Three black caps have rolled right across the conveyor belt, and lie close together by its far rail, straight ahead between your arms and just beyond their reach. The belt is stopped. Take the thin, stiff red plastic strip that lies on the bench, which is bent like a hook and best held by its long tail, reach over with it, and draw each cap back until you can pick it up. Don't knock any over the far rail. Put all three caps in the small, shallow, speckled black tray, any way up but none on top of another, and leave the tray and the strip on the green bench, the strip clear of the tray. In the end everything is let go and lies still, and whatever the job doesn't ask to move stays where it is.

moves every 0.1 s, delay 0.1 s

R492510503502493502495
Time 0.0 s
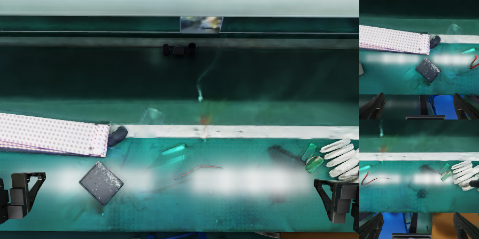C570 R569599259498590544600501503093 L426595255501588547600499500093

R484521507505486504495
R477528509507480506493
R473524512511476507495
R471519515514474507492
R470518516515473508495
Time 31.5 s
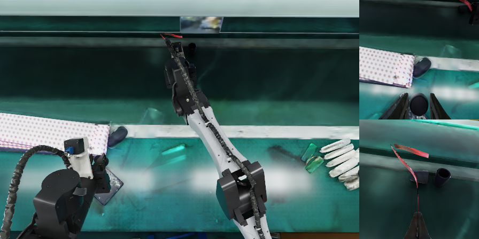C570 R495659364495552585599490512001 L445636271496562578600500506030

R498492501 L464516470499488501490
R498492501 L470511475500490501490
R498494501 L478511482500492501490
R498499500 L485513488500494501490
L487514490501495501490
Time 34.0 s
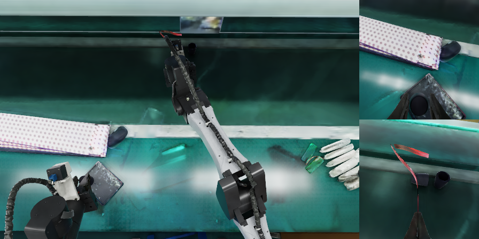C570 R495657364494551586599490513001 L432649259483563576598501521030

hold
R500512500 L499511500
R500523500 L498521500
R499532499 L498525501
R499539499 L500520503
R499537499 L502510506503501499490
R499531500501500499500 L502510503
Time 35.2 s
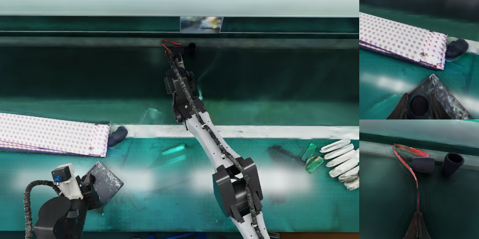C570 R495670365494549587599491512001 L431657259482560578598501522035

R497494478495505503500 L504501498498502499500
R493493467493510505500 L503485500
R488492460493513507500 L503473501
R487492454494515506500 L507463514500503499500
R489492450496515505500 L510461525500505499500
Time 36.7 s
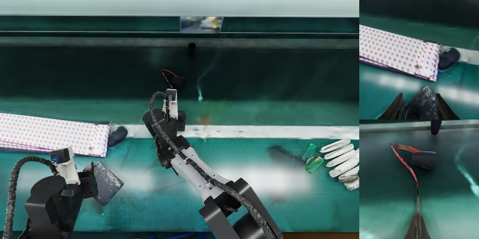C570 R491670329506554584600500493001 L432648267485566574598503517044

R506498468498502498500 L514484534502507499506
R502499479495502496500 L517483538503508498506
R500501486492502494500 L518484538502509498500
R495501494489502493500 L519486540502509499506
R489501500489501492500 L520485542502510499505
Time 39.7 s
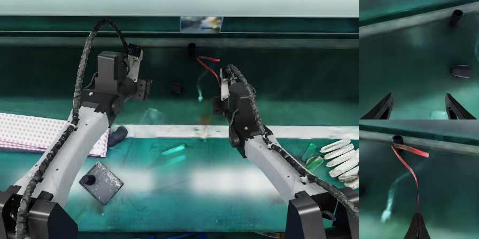C570 R532657338489559580598494517001 L467645335518571568596503471071

R493473497506495501500 L547508509498503498500
R494473496506496501500 L551510508498502499500
R495473497506497501500 L549513506497502499500
R497473497506498501500 L541513505497501499500
R497475498506499501500 L530512504497499499500
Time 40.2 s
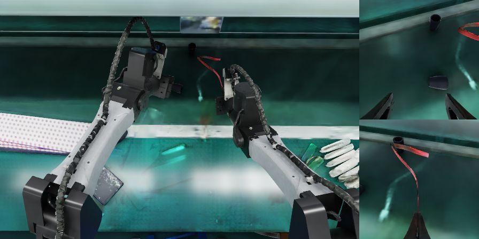C570 R532655338486558581598495521001 L484647339523571566594502465071

R498482500504499500500 L522515502497499499500
R499493500 L517516502
R500503499 L514518502
R501506499 L513517502
R501506499 L515514502
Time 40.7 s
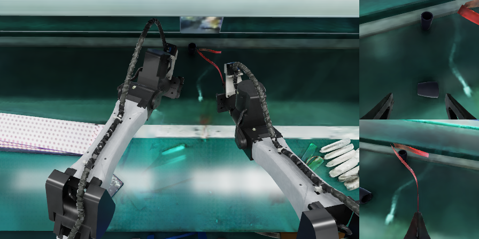C570 R531648338485553584597494522001 L490651340523573565594501466071

R501506499 L516510502
R501506499 L515508503
R501506499 L514508502
R501506499 L513509503
R501505499 L512507503
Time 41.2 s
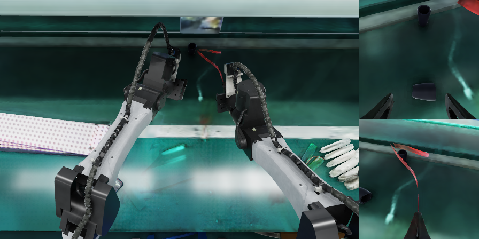C570 R531648338485553583597494522001 L493655340523573564594501465071

R501504500 L511505503
R500504500 L510502503
R500503500 L510501503
R500503500 L510501503
R500503500 L510501503
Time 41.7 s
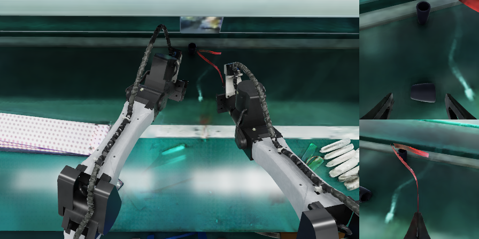C570 R531649338485554583597494522001 L493656340522574564594501466071

R500503500 L509501502
R500502500 L505501501
R500503500 L502500501
R500502500
R500502500 L499499502
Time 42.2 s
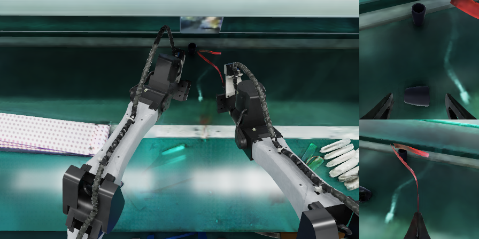C570 R531649338485554583597494522001 L496657341523573564594500466071

R500502500 L498500501
R500502500
R500502500
R500502500 L499502499
R500502500 L499502499
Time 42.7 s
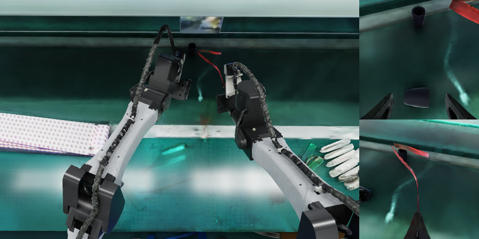C570 R531649338485554583597494522001 L496656341524572565594500466071

L499502499
L500502499
L500502498
L500502499
L499502499
L500502499
L500502499
L500502499
L499502499
L498512498
L496523498
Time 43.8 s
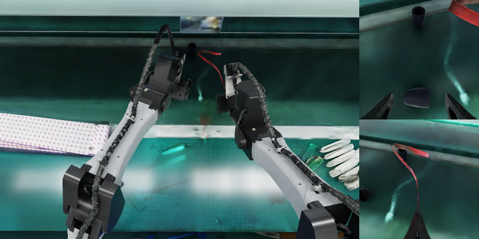C570 R531649338485554583597494522001 L496657341524572565594500466071

L497527498
L499521501
L501514505503500499500
L502514506503500499500
L501516505
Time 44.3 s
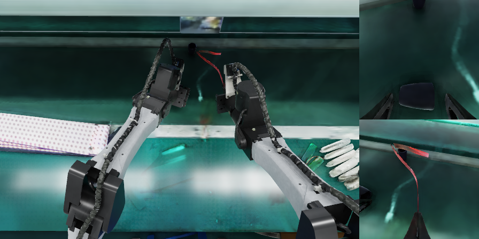C570 R531649338485554583597494522001 L495666339523574563594500466071

L501519503
L500520502501500500495
L500524500500500500495
L499526498498501500480
L499527495497501501482
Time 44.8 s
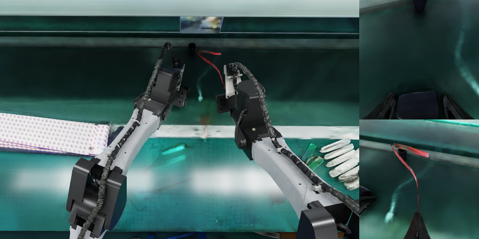C570 R531649338485554583597494522001 L496668342523570567594501466062

L498527493495501501464
L497528491494501502472
L496528490493501502471
L497529490493501502471
L496525489493501502471
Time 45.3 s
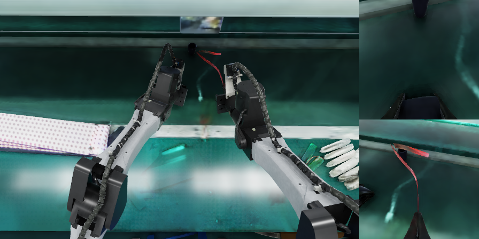C570 R531649338485554583597494522001 L496668343524568569594502466039

L496522489492500502490
L495508487492501502490
L494495485492501502490
L491482481492501502490
L488468478492502502490
L488464479494502501490
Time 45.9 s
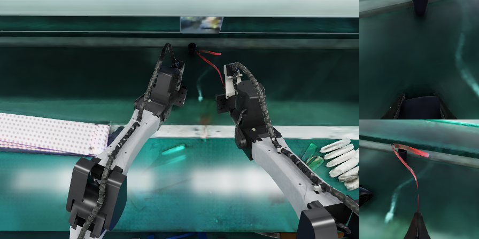C570 R531649338485554583597494522001 L496668341523570567594502466039

L486454480498503500490
L483445479501504499490
L481439478502505498490
L479438476504506498490
L478442474504508497490
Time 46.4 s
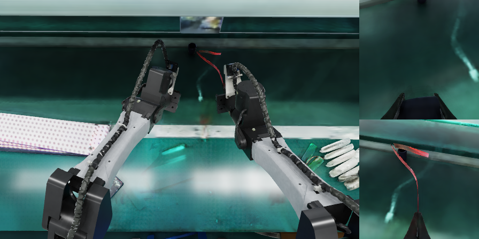C570 R531649338485554583597494522001 L489660331523576561593501464039

L478450471504509498490
L478459470504510498490
L477466468504511498490
L477470467505511497490
L485470479506509497490
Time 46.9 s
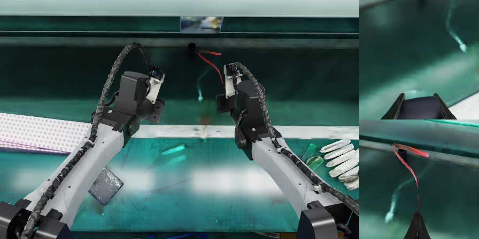C570 R531649338485554583597494522001 L479651318527577557590501456039

R492500509501503500500 L486469480507510496490
R483501518501506499500 L486469478508511496490
R476500526502508499500 L480472469506512497490
R482496522502507499500 L485472478507509497490
R487493521501509499500 L486471479507510497490
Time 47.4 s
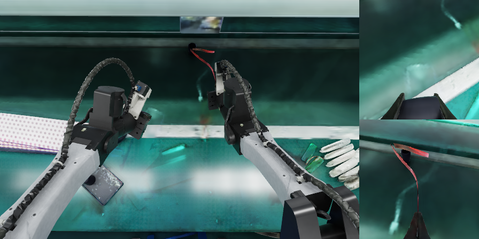C570 R524652342487553583598493520001 L469650307532578554586500449039

R490494523501511499500 L485474474506511497490
R485495529501512498500 L480477466505512497490
R489499519500510498500 L485477474505510497490
R487504516498509498500 L486477473505511497490
R488506518498509498500 L486480469504512497490
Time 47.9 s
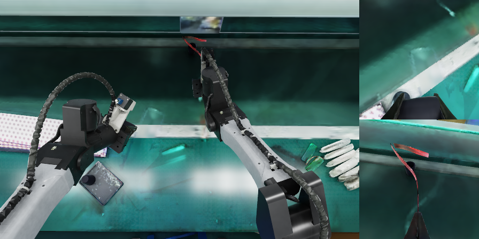C570 R516651352494551586599490512001 L460646298537576554582501442039

R487504525499510499500 L481483461503513497490
R491504517499509499500 L485483469503510498490
R490509514498507499500 L487483469503511498490
R489513516497506499500 L487485465502512497490
R486514522498506499500 L482488458501513497490
